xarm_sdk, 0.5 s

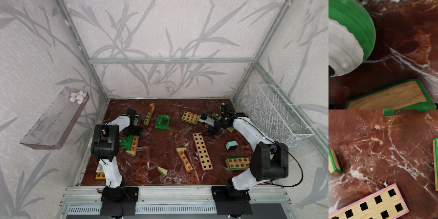R 335 -194 151, 23 61 -76, 94 -33 3, 84. L 376 276 14, 15 -2 -99, -10 -100 0, 84. Camera -116 56 886, 64 0 -77, -1 -100 -1
right.set_servo_cartesian([335.4, -194.1, 150.8, 177.9, -40.5, 72.2])
right.set_gripper_position(762)
left.set_servo_cartesian([376.2, 276.5, 13.8, 179.9, -8.8, -5.6])
left.set_gripper_position(764)

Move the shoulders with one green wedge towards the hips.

right.set_servo_cartesian([323.3, -189.0, 148.5, 181.9, -41.6, 71.7])
right.set_gripper_position(756)
left.set_servo_cartesian([360.7, 277.1, 42.0, 179.8, -5.4, -5.5])
left.set_gripper_position(772)
